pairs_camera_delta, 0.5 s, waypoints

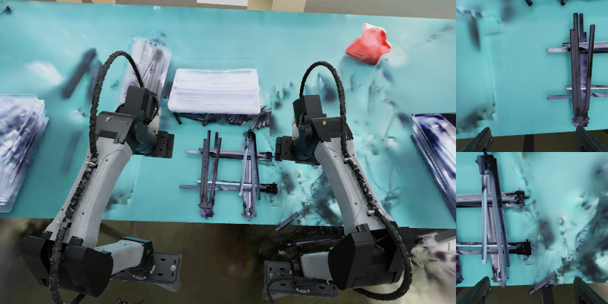R 185 12 782, -4 22 98, 99 10 2, 78. L -200 -12 748, 0 13 99, 100 8 -1, 78. Camera 869, 3 -52 -85

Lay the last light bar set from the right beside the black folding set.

R: position x=+32 y=+3 z=-40 rotation rx=+5.3 ry=+2.0 rz=-1.4 grip=+1 | L: position x=+0 y=+0 z=+0 rotation rx=+0.0 ry=-0.1 rz=+0.0 grip=+1
